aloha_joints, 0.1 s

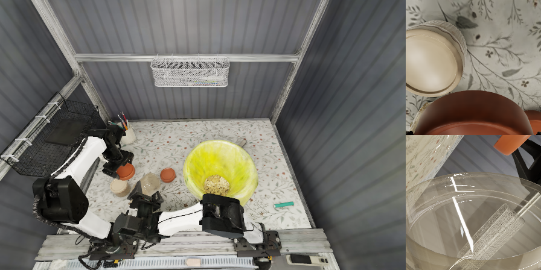R joints 88 120 81 2 77 -93, 180 160 180, 98 15 -15, 2 64 77, 84. L joints -2 92 80 -78 0 -67, 283 297 153, -1 0 -100, 91 -42 -1, 84. Camera -130 -71 883, 65 -1 -76, -2 -100 0
[-0.040, 1.599, 1.404, -1.359, -0.004, -1.171, 0.89, 1.529, 2.101, 1.420, 0.039, 1.346, -1.629, 0.90]

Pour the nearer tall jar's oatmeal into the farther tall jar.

[-0.040, 1.599, 1.404, -1.359, -0.004, -1.171, 0.75, 1.538, 2.088, 1.454, 0.021, 1.369, -1.670, 0.75]
